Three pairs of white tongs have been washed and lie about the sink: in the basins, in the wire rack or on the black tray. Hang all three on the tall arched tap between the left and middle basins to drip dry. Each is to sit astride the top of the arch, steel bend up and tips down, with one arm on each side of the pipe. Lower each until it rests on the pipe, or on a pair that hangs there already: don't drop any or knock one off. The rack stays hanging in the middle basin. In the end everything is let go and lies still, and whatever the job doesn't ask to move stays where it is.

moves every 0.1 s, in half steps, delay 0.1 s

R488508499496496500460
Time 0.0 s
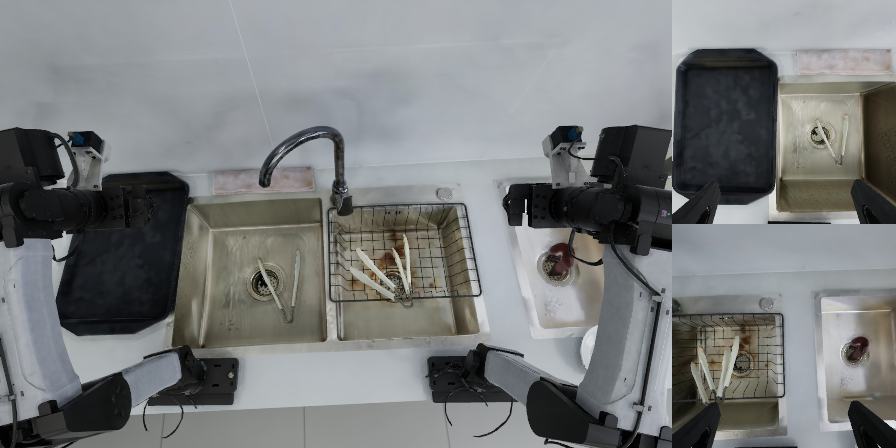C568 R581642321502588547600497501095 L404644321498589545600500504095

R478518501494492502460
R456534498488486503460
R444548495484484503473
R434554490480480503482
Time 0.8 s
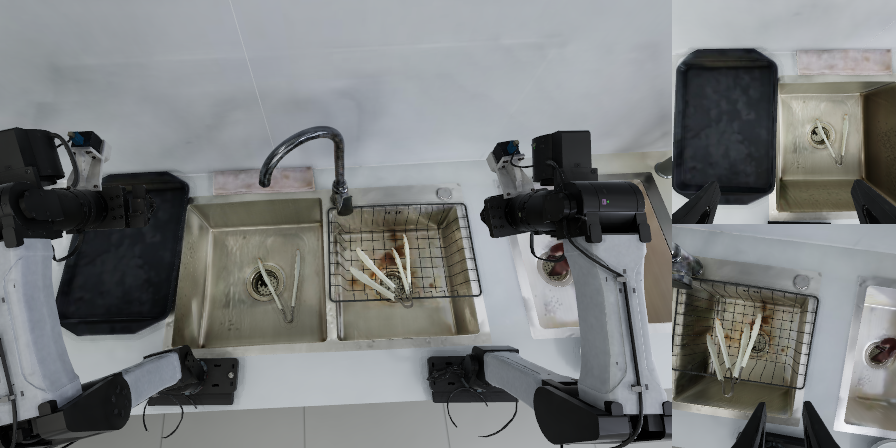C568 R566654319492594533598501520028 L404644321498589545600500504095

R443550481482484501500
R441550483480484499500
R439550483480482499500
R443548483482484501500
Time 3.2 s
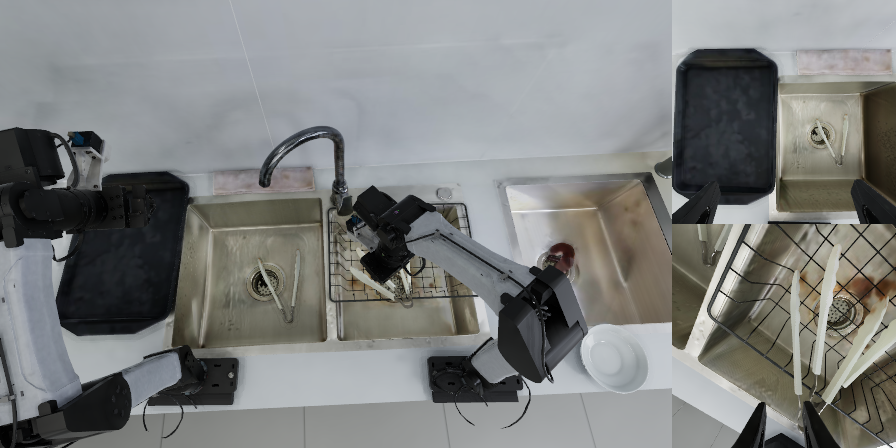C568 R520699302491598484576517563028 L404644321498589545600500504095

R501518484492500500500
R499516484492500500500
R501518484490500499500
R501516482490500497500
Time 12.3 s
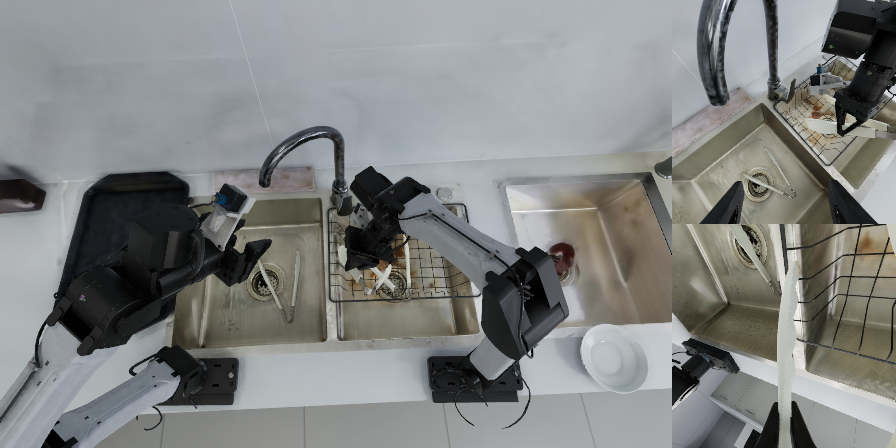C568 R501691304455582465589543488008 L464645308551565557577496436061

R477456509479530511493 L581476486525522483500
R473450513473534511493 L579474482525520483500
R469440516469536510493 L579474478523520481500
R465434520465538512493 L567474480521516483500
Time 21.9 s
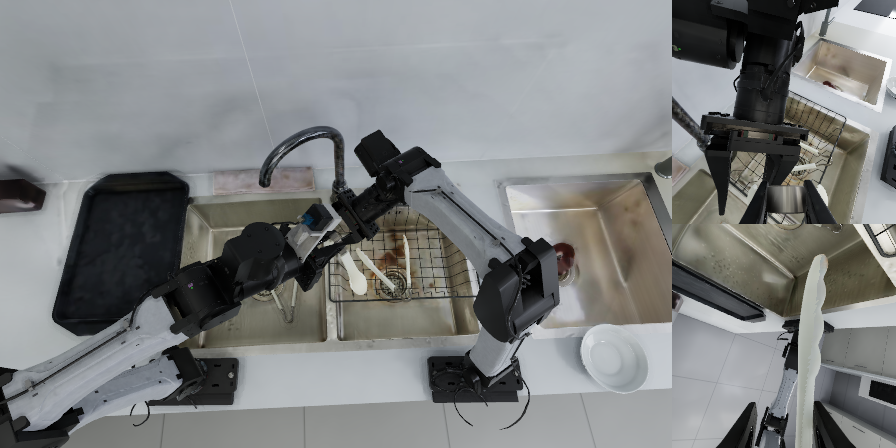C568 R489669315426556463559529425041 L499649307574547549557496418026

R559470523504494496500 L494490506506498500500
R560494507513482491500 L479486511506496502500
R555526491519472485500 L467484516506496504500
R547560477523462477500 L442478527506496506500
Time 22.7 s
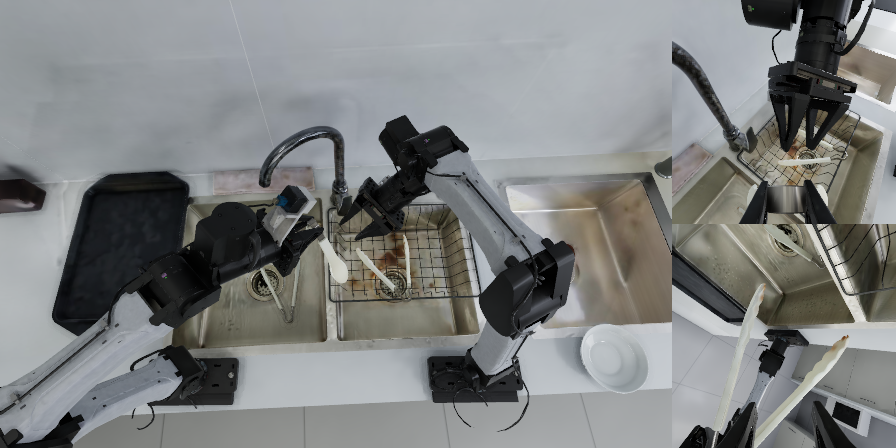C568 R502666317434567465572542444041 L487646314570549552561496421026

R537562478515462477500 L420476504501506514500
R537564476515462477500 L420480504501506516500
R535560478513464479500 L422480504501506514500
R535560476513464479500 L424474504501508512500
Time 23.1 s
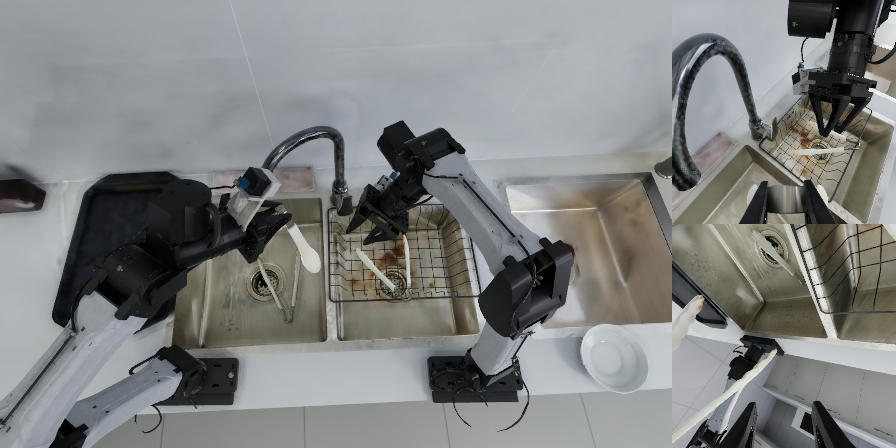C568 R506671315444574464582543461041 L474641318567552553564498423026

R535554478515462479500 L426470504501510510500
R535552478513464479500 L432470504501512510500
R535548478515462479500 L445468513504518506500
R539546478515462479500 L455464522504522502500
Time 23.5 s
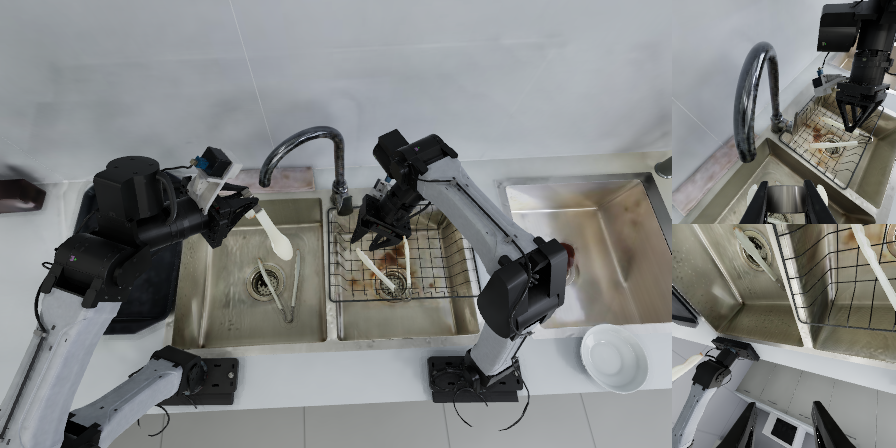C568 R509676312454580462589540477041 L461635323565553555565500424026

R537542480515462481500 L465464522504522500500
R539540482517462481500 L487454527506524498500
R539538484519460481500 L506450530508524496500
R537534486519462483500 L514450531508522496500
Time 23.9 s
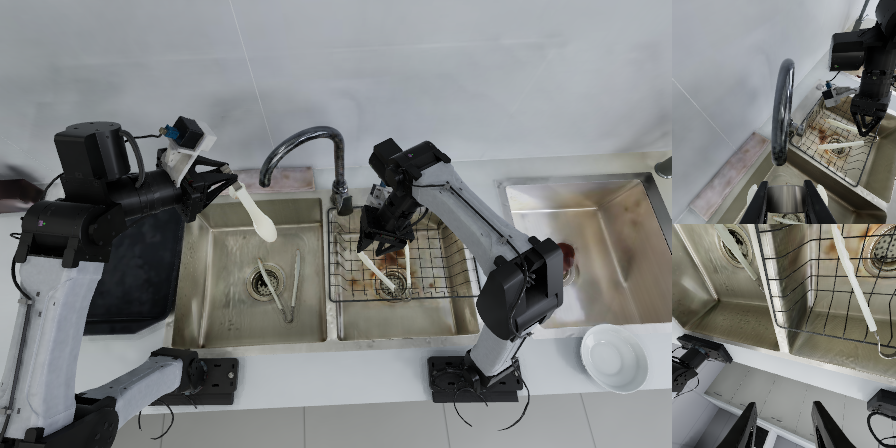C568 R512682310465585462593535493041 L455628330569551552560501420026

R535536490519460483500 L530456532506516500500
R535540490519460483500 L545460528506510502500
R532540492519462483500 L553464527504508504500
R534540492519460483500 L561474529502504504500
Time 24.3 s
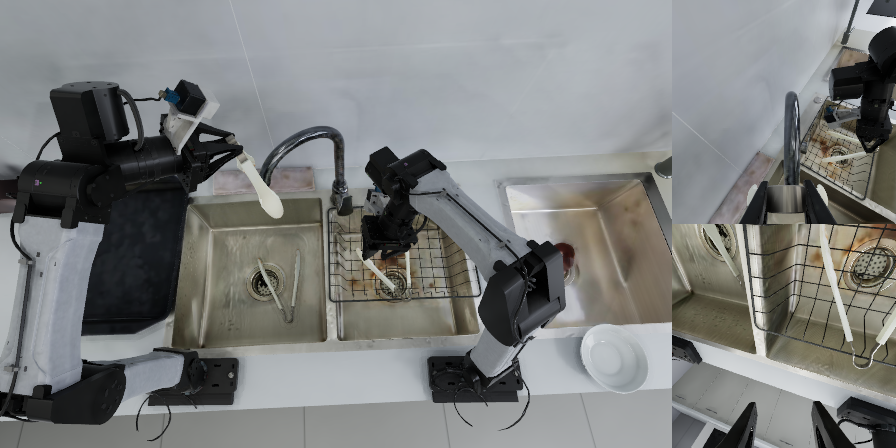C568 R516686308475590464595531511041 L460619338574547549554504416026

R534538496519460483500 L560482537502498506500
R534538496519462483500 L558490539500494506500
R534538498517460481500 L560496541502492506500
R534538498517460481500 L562496545504492506500
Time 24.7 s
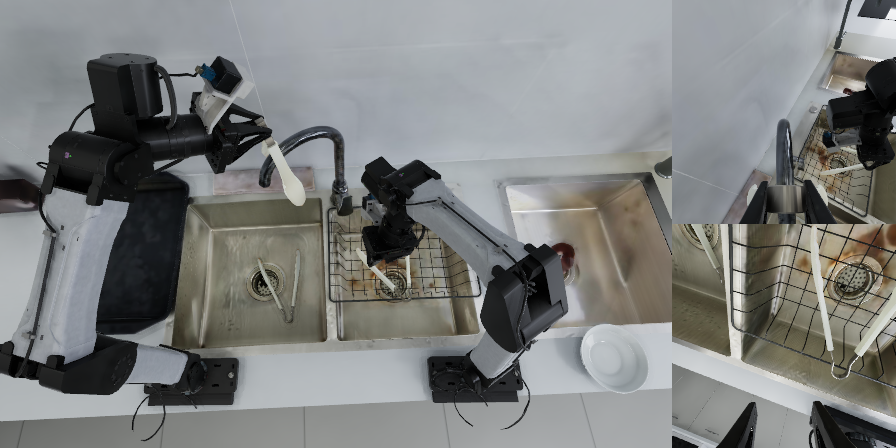C568 R519691306485594469593524528041 L472615343575547547550505414026

R532536500517460483500 L560496545506492506500
R532538498515464483500 L552504543508492504500
R530536500513468485500 L538512536508490504500
R526534501511474485500 L528514530506490504500
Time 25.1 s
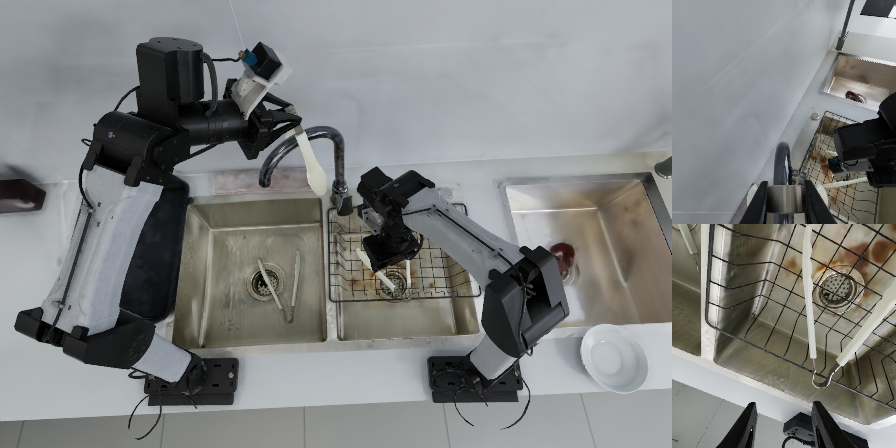C568 R522695305494596473588518544041 L483616348574548547550506414026

R522528501509478486500 L521512527506492504500
R518528501507484488500 L513522525504494504500
R516530501505488490500 L505522520504494504500
R516530499503490490500 L503520516504496502500
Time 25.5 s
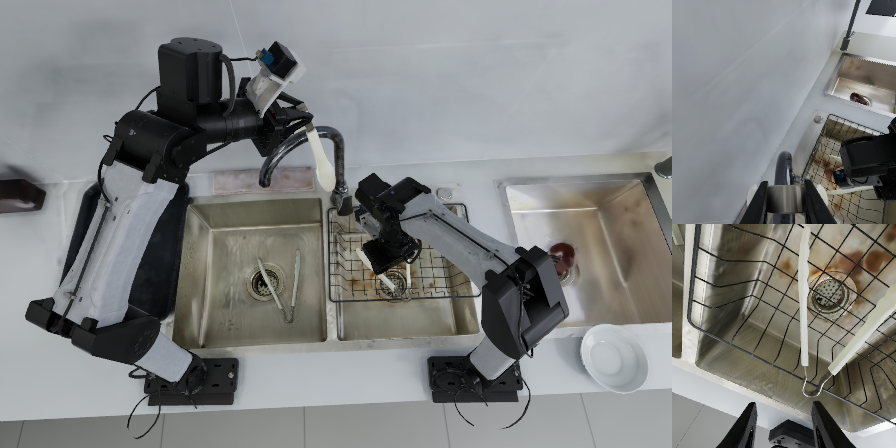C568 R523699305498597476585514550041 L486618351573548549552507415026

R514528499502492492500 L503520512504496502500
R514524499500492492500 L502514508506496502500
R514526497501492490500 L500510506506498502500
R514528497501492490500 L498506504508498502500
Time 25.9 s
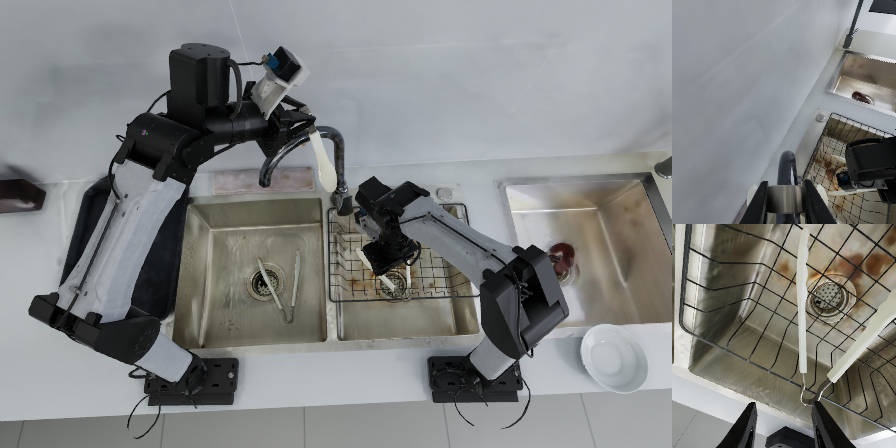C568 R523701306497597478585514551041 L487622353573548548552506415026

R516526495499492490500 L498500500508498502500
R516524495499492490500 L496498498508498502500
R514520497499492490500 L496490496508498502500
R516518495499494490500 L496488496508498502500
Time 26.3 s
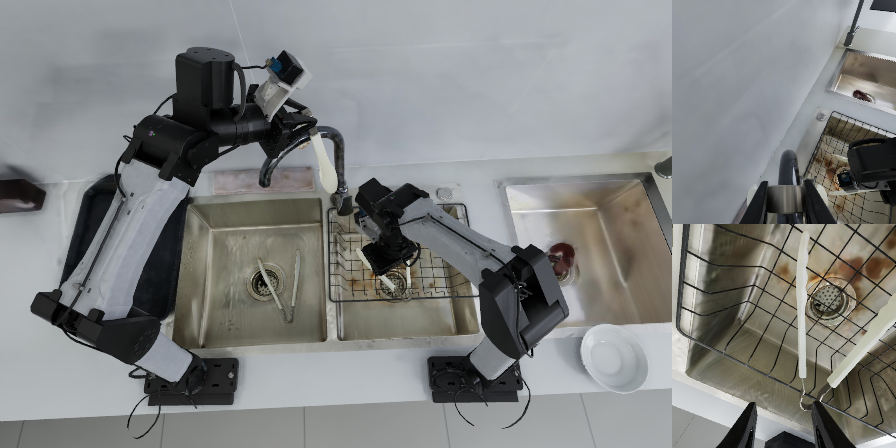C568 R523703306497598479585514551041 L487624354573549548552506415026

R516518493497494490500 L494488494508498502500
R518518493497494488500 L494488496508498502500
R516516493497494488500 L494488494508498502500
R518516493497494488500 L494488494508498502500
R516516493497494488500 L494488494508498502500
R516516493497494488500 L494488494508498502500
R518516493497494488500 L494488494508498502500
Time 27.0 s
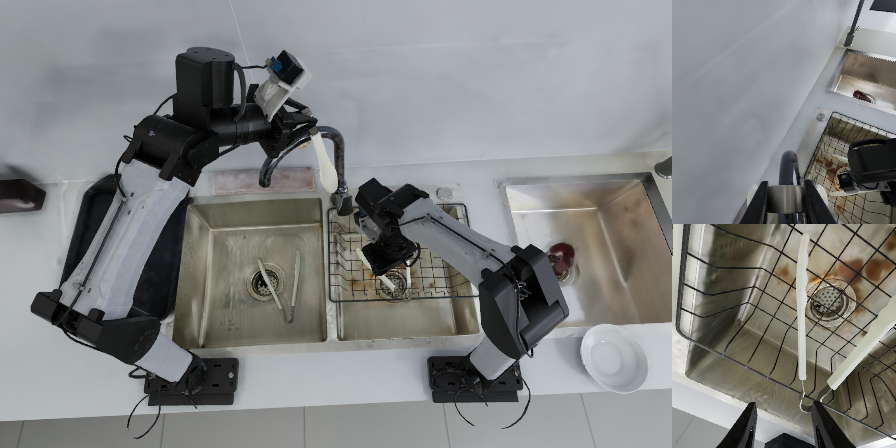C568 R523703306497598479585514552041 L487624354573549548552506415026

R516516493497494488500 L496488494508498502500
R516516493497494488500 L496488496506498500500
R516516493497494488500 L498494498
R516516493497494488500
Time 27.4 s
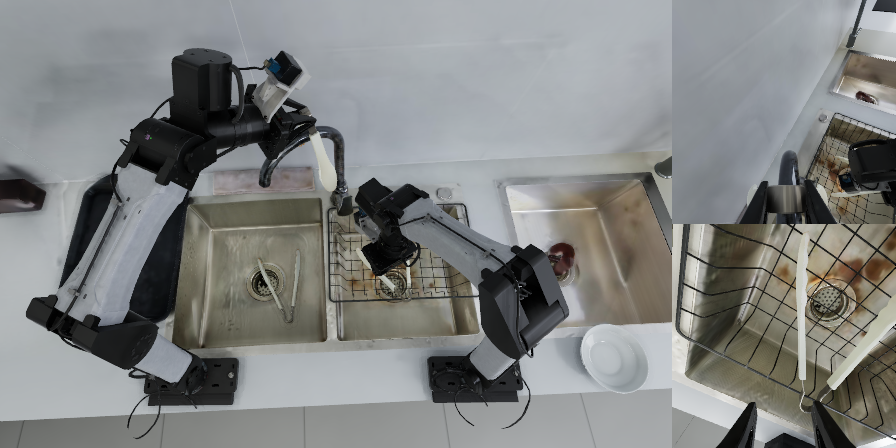C568 R523703306497598479585514552041 L487623353572547550553508416026

R516516493497494488500
R516516493497494490500
R515514491494496492500
R512510493494496494500
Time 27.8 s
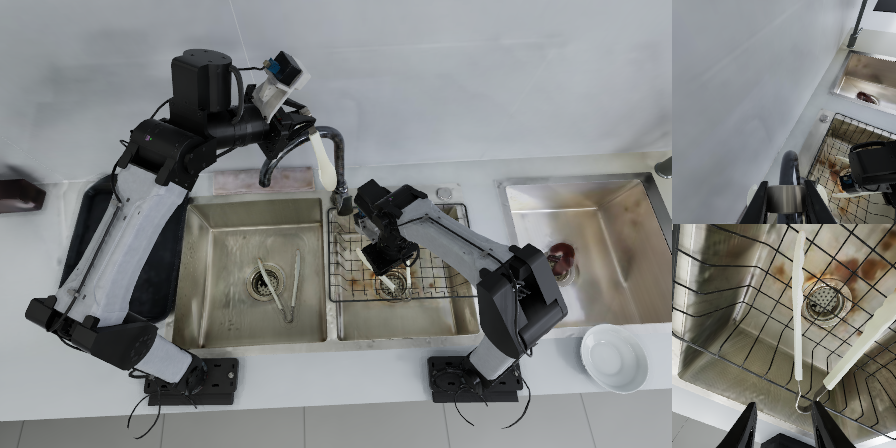C568 R524704306500598479584511553041 L487623353572547551554509416026

R508506494496498496500
R508506492
R506506492
R506506492
R506504494
R506504494
R506504494
R506504494
R506504494
R506504494
R504504494
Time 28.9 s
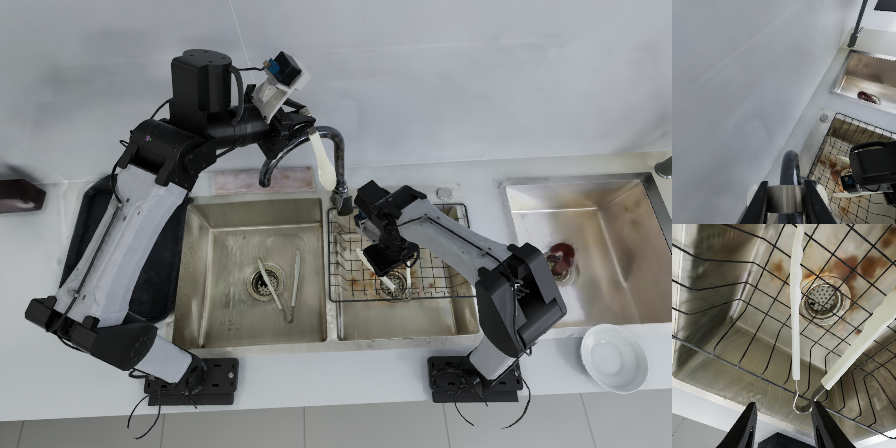C568 R524705306501598479584511554041 L487623353572547551554509416026

R504504496
R502502498
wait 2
R502514500 L502508504
R500528500 L502516506
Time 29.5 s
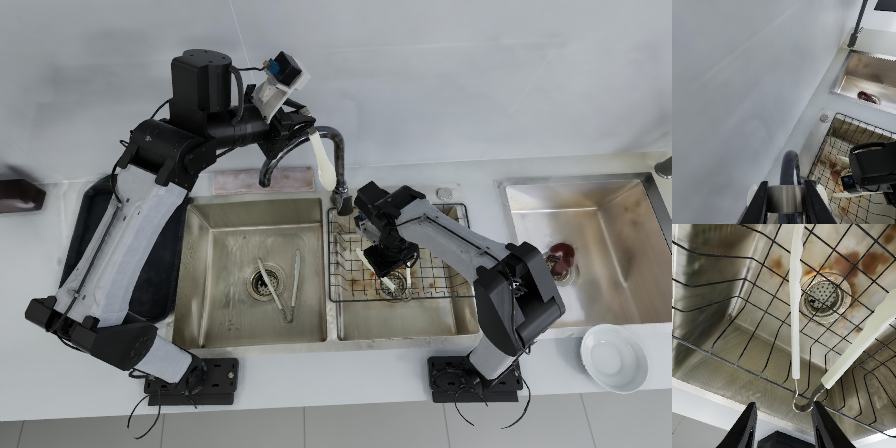C568 R525705305502598478584511554041 L487623353572547551554509416026

R500550504500502504500 L504528508
R495562510504502506500 L503532510
R493568516506502508500 L504530508
R489562521507502510500 L502522508
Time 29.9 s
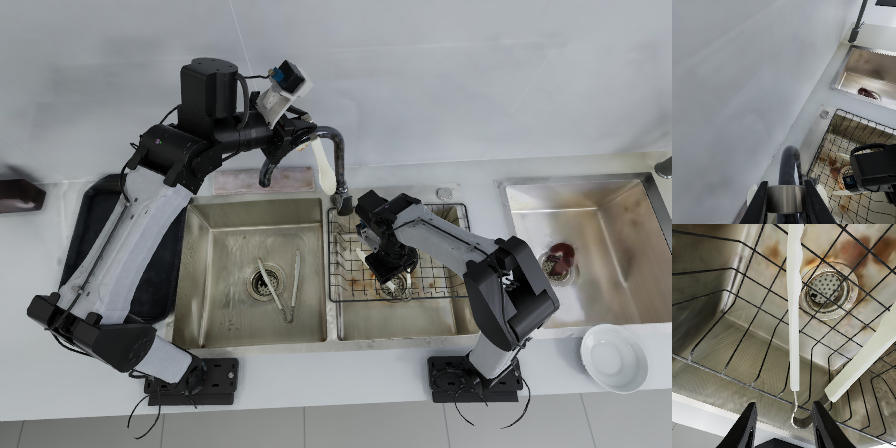C568 R527713303504597475584510554041 L487629354572549550553508416026

R487546525509504511500 L500512506
R485538523509504511500 L500508506
R483532521509502511500 L500510508
R485532517508502508500 L500514508
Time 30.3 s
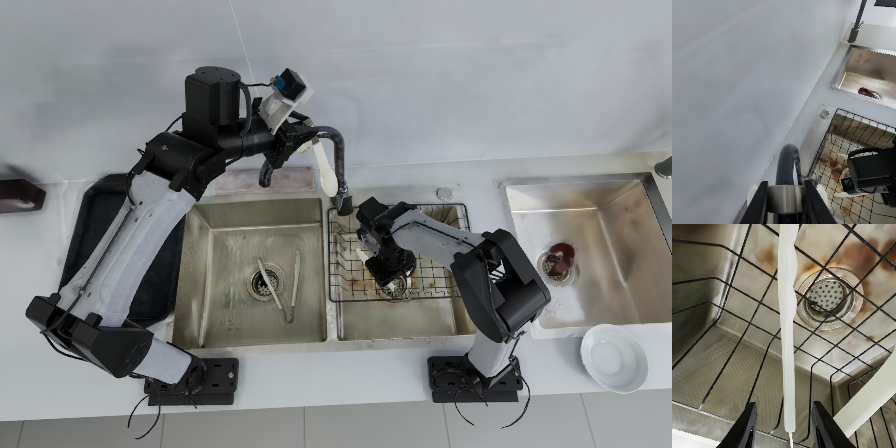C568 R527720303503597476584511554041 L487631354572547550553509416026

R487528515506502506500 L498516508
R487524515504502506500 L498516508
R489520513504502506500 L496516508
R489516511504502506500 L496520508
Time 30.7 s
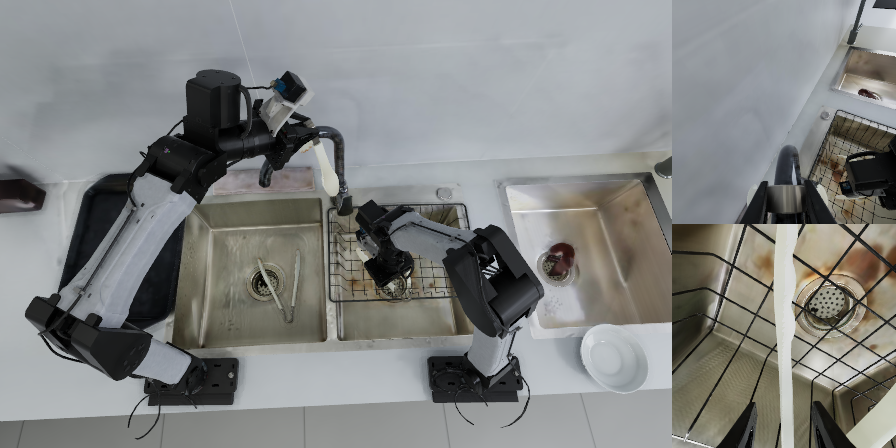C568 R526725304503597476584511554041 L488631354573546550553509415026

R491512510504502506500 L496524508
R491510510504502506500 L496520508
R491508510504502506500 L496514508
R491504510504502506500 L496514508496498504500
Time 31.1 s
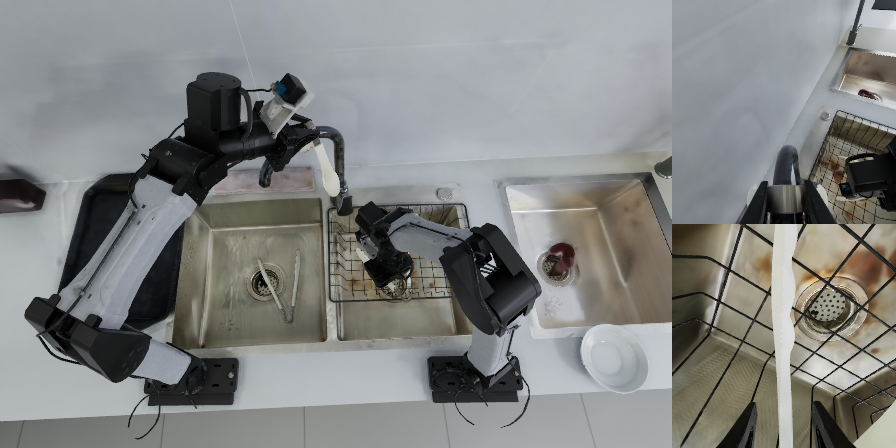C568 R526726304502597477584511554041 L488632354573545551552510415026

R491504510504502506500 L496514508496498504500
R491502510502502506500 L496514508496498504500
R491502510 L494514508496496504500
R491500510 L494514508496496504500
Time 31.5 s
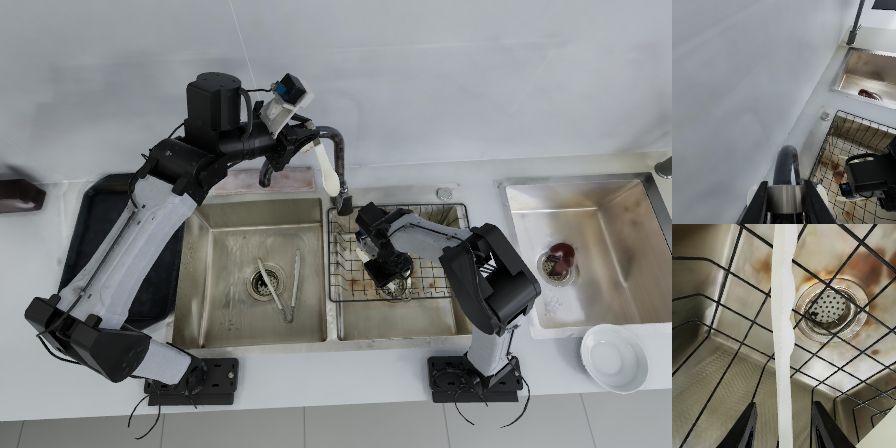C568 R526727304502597477583511554041 L488632354573545551552510415026

R491500510502502504500 L496514508496498504500
R491500510502502506500 L496514506496498504500
R491500510502502506500 L496512506496498504500
R491500510502502506500 L496512506496498504500
R491500510502504506500 L496512506496498504500
R491500510502504504500 L496512506496498504500
R492500508 L496512506496498504500
R492500508 L496512506496498504500
R492498508 L498512506
R490498507 L500512504
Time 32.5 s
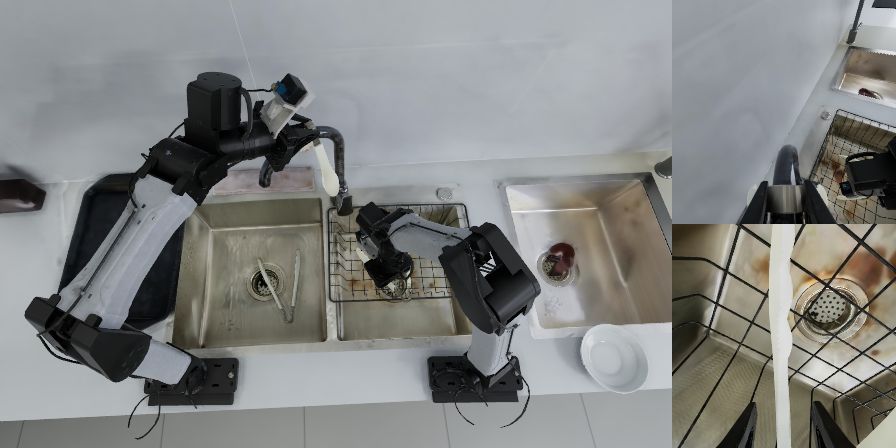C568 R526727304502597477584511554041 L488632353573546550552510415026

R490498507 L500512504
R490498507502502504500 L500512504
R492498508502502504500 L500512504
R492498508502502504500 L500512504
R490498507502502504500 L500512504
R492498508502502504500 L500512504
R492498508502502504500 L500512504
R492498508 L500510504
R490498507 L500510504
R492498508502502504460 L500510504
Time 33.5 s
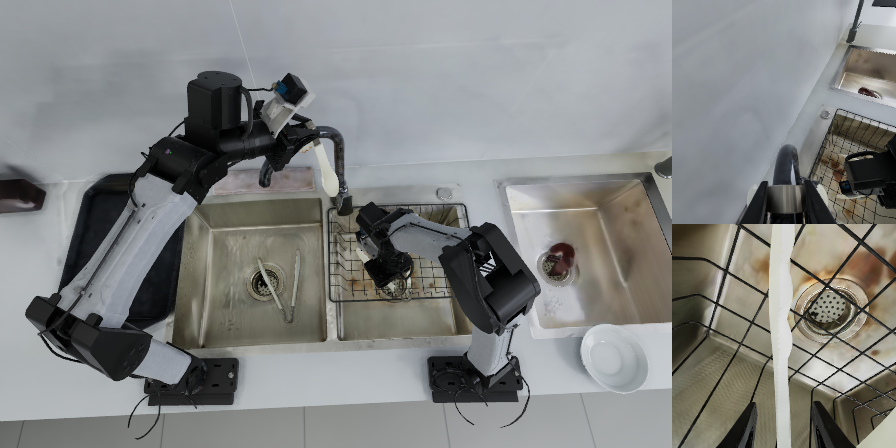C568 R526727304502597477584511554041 L488632353573546550552510415026

R492498508502502504460 L500510502
R492498508504502504481 L500510504
R491498510504504504492 L500510504
R491498510504504504492 L500510502
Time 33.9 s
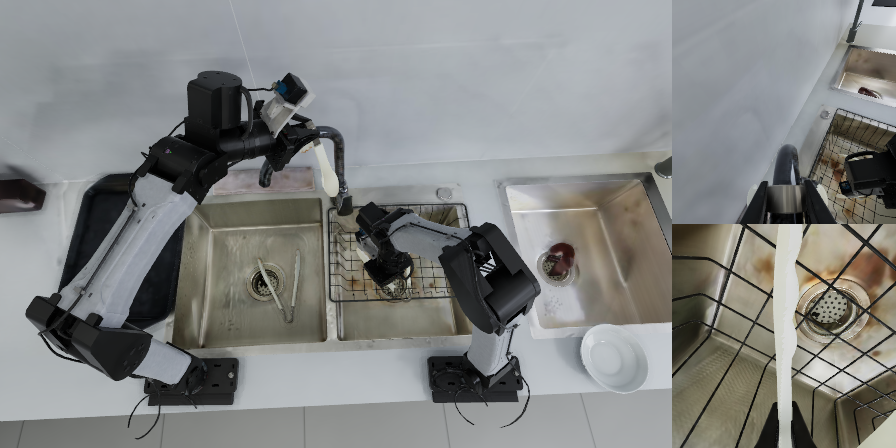C568 R526727304502597477583512554008 L488632354573547550552510415026

R491498510504504504493 L500510502
R491498510 L500510504
R491498510504504504492 L500510504
R491498510504504504493 L500510504
R493498510 L500510502
R494498508 L500510502
R494500508 L500510502
R494498508 L500510504
R494500508 L500510504
R494498508 L500510502
R494498508 L500510502
R494498508 L500510502
R494500508 L500510502
R494500508 L500510502
R494500508 L500510502498498500517
R494498508 L500510504498498500517
R494500508 L500508500498500500511
R494498508 L500494492
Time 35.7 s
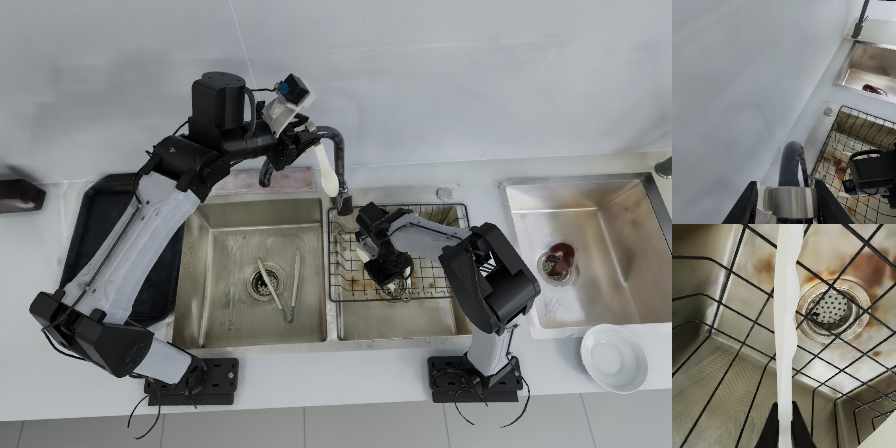C568 R526727304501597477583512554008 L488635355571548551553510416042

R496498506 L500490492
R496498506 L501490490
R496484506 L491482485
R496468506 L479476479
R490442507502508504493 L456470464500502496518
R488418507502512504493 L430462452502502496519
